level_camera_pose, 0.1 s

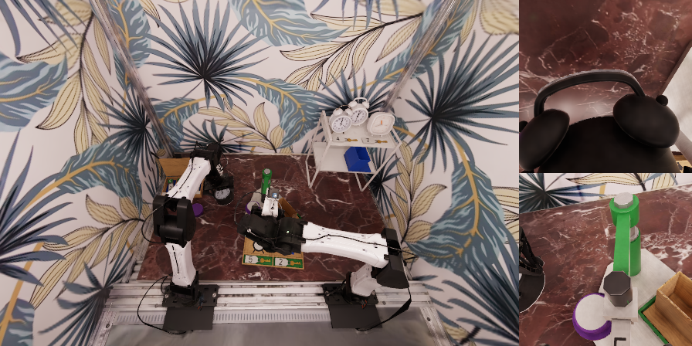R 34 631 338, -9 50 86, 98 19 -1, 63. L -146 747 476, 21 98 3, 97 -21 13, 85. Camera 887, 2 79 62, 100 -3 0
R509658335491550586598519499063 L464687369521598503597479513085

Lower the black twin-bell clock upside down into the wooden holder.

R502648342460556573590540519077 L471676372544588517581453536070
